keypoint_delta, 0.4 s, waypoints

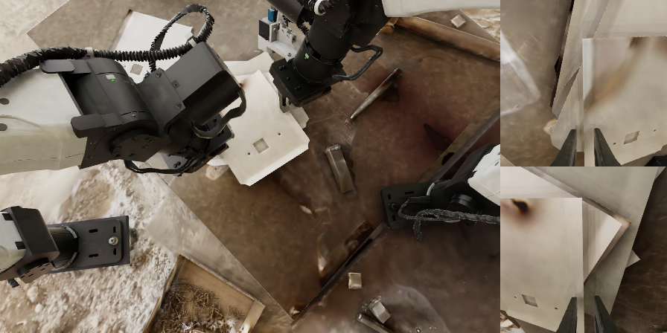R 61 468 211, -24 96 -16, 81 29 51, 16. L -64 467 137, 24 96 15, 81 -28 51, 17. Camera 516, -1 98 21, 100 1 0

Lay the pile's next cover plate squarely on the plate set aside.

R487498495489493494480496490 L519494511519486514529492520
